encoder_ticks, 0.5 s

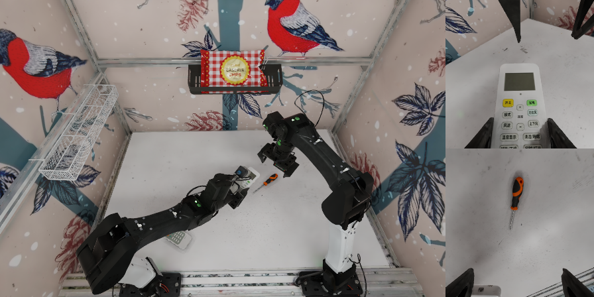R joints 25 115 119 -89 0 67, 355 -139 195, 7 4 -100, -67 -74 -8, 92. L joints -49 82 45 9 -5 4, 294 -9 175, 65 -61 -46, -72 -69 -11, 55. Camera -123 66 884, 64 -1 -77, -1 -100 0
2335,3356,3397,1038,2049,2813,92,1492,2983,2565,2155,1993,2094,55

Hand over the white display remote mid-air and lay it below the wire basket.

2295,3296,3314,1062,2146,2686,93,1708,2786,2434,2065,2016,2076,14
